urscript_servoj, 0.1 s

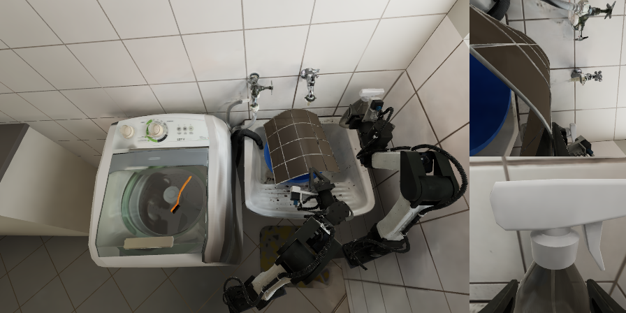R joints -22 109 47 61 -1 1, 480 -416 456, 94 -35 -3, -35 -94 -1, 71. L joints -68 119 49 77 -63 -82, 304 -117 439, 100 -8 5, -6 -3 100, 3. Camera 68 187 1217, 45 -6 -89, -32 -94 -10
servoj([-0.3817, 1.9042, 0.8152, 1.0588, -0.0185, 0.0153]) # right
rq_move(62) # right
servoj([-1.1843, 2.0832, 0.8480, 1.3519, -1.1041, -1.4329]) # left
rq_move(248) # left

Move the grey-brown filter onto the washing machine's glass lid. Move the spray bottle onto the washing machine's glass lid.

servoj([-0.3836, 1.9066, 0.8118, 1.0745, -0.0289, 0.0108]) # right
rq_move(171) # right
servoj([-1.1843, 2.0832, 0.8469, 1.3523, -1.1028, -1.4316]) # left
rq_move(255) # left
